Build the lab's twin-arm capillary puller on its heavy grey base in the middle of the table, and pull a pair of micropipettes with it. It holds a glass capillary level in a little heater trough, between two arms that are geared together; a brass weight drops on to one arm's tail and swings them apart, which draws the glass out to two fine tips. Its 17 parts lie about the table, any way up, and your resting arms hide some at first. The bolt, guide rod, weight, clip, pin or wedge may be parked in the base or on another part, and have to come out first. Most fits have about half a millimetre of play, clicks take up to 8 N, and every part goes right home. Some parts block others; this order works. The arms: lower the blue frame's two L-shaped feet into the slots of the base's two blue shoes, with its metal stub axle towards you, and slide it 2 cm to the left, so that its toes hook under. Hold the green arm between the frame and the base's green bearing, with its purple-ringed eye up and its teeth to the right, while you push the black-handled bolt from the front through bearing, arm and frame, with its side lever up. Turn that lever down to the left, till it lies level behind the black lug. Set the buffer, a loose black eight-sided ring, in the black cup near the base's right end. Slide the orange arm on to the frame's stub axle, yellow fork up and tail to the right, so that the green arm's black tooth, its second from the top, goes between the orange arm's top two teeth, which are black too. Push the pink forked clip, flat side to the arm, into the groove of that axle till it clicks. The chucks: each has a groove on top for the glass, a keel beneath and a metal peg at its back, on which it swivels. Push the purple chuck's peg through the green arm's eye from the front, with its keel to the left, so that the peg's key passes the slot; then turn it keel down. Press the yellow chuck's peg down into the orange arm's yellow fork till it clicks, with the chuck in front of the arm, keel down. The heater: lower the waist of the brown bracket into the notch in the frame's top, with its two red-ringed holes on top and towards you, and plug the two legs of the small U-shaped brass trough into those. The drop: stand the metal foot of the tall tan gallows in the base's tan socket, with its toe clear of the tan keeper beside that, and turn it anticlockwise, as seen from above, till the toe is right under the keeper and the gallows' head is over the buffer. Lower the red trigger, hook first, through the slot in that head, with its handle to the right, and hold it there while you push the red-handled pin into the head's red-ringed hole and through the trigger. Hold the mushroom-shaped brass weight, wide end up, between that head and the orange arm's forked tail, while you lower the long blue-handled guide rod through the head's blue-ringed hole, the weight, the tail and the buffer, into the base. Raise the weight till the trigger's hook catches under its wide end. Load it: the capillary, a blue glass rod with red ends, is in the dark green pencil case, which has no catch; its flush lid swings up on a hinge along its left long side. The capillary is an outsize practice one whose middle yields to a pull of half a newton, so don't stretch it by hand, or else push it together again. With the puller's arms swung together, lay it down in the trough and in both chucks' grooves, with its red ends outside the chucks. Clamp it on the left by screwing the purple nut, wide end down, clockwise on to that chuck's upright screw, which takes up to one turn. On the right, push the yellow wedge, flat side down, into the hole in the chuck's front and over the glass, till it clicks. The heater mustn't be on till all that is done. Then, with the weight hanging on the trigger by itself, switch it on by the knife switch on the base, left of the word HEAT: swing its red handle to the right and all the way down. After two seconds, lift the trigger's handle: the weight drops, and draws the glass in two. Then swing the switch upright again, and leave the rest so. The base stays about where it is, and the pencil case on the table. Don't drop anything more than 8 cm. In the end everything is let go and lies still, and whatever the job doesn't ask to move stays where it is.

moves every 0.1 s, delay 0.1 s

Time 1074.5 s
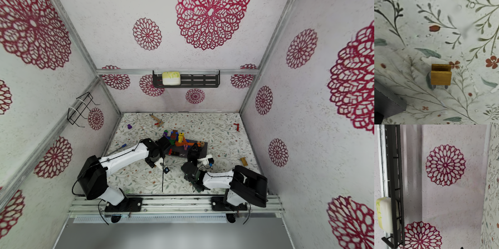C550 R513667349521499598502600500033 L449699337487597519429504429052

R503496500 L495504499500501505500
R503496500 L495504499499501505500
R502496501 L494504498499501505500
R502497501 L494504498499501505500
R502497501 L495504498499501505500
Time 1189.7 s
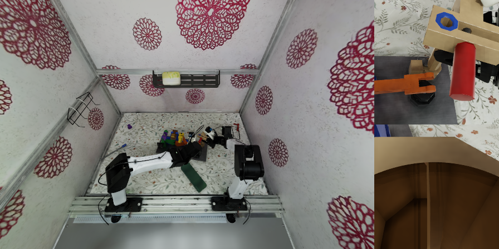C550 R525697377420548537543502590021 L514683354538559571593476471030

R499505495500481497490
R500505496500483497490
R500505496500484497490
R500503497500489498490
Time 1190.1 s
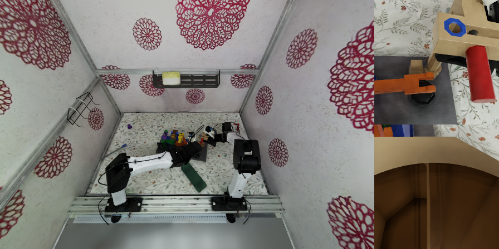C550 R525697377415548523527502596021 L514683354538559571593476471030

R500501497501493499490
R501501498501496499490
hold
hold
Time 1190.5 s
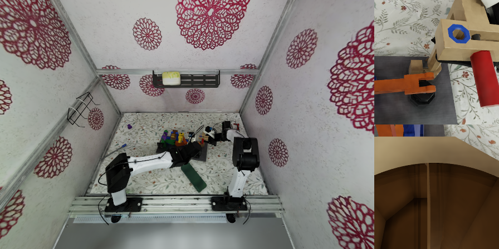C550 R525697376414548518521500598021 L514683354538559571593476471030

hold
hold
hold
hold
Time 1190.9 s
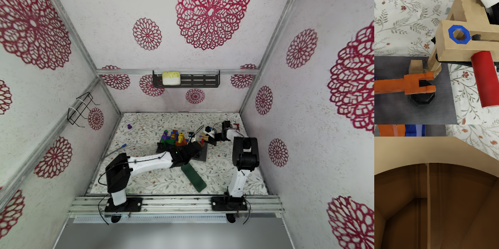C550 R525697376414549517519500598021 L514683354538559571593476471030

hold
hold
hold
L494494496498500498500
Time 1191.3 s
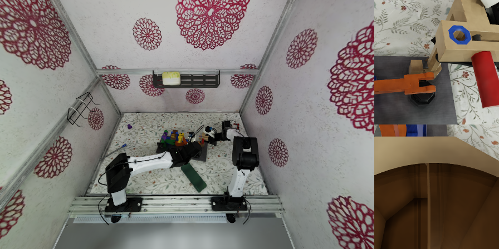C550 R525697376414549516519500598021 L514683354538559571593476471030

L488489491497500496500
L481481486494501493500
L478468482493501489500
L478458480490502484507
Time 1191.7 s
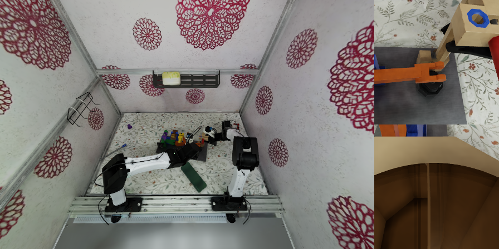C550 R525697376414549516519500598021 L508682351538562569592474472030

L477458478487503482507
L484467482484504481508
L492476485481505481505
L505486491480506481500
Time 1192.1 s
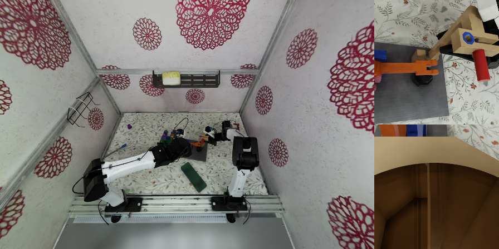C550 R525697376414549516519500598021 L501669348550561562586455475040

L513491494479507481500
L521491498482507482500
L527490502486507484500
L529491504489506486500
